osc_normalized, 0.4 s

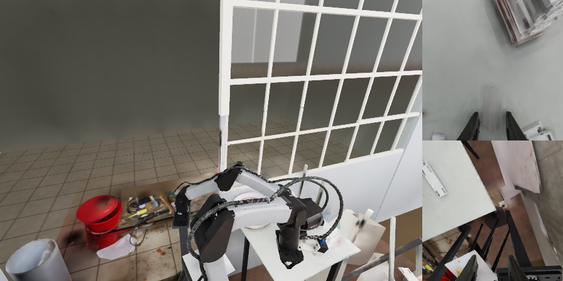R 259 -247 157, 13 0 -99, -41 -91 -6, 36. L 474 -102 22, 41 -15 -90, -43 -90 -4, 31. Camera -136 -595 800, 31 86 -40, 94 -33 0

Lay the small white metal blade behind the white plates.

[0.000, 0.000, 0.000, 0.000, 0.000, 0.000, 0.25, -0.163, 0.088, 0.321, 0.000, 0.007, 0.000, 0.32]
